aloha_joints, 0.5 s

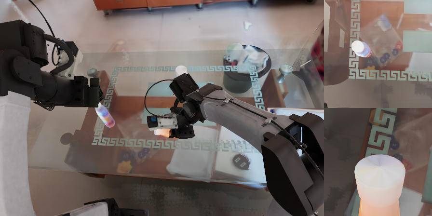R joints 36 105 75 -44 -24 -64, 280 57 85, -3 48 -87, 98 20 8, 27. L joints 12 77 99 -84 6 11, 276 271 309, 48 0 -88, 0 -100 0, 92. Camera -2 -1 700, 52 13 -84, 8 -99 -11
[0.209, 1.342, 1.733, -1.472, 0.105, 0.187, 1.00, 0.623, 1.830, 1.310, -0.763, -0.422, -1.111, 0.30]

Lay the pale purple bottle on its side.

[0.209, 1.342, 1.733, -1.472, 0.105, 0.187, 1.00, 0.750, 1.977, 1.483, -0.976, -0.040, -1.229, 0.19]
